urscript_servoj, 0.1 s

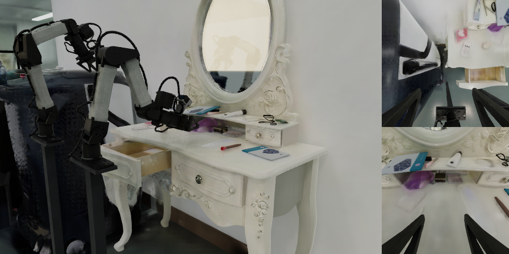R joints -8 104 33 52 -8 -3, 447 -273 78, 94 0 -33, 0 -100 0, 71. L joints 13 76 99 -83 7 10, 275 271 310, 50 -1 -87, 1 -100 2, 91. Camera -459 -1221 346, 68 71 -21, 72 -69 0
servoj([-0.1454, 1.8203, 0.5784, 0.9023, -0.1400, -0.0478]) # right
rq_move(61) # right
servoj([0.2280, 1.3279, 1.7225, -1.4555, 0.1246, 0.1816]) # left
rq_move(7) # left

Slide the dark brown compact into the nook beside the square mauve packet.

servoj([-0.1459, 1.8161, 0.5775, 0.9024, -0.1397, -0.0485]) # right
rq_move(58) # right
rq_move(6) # left
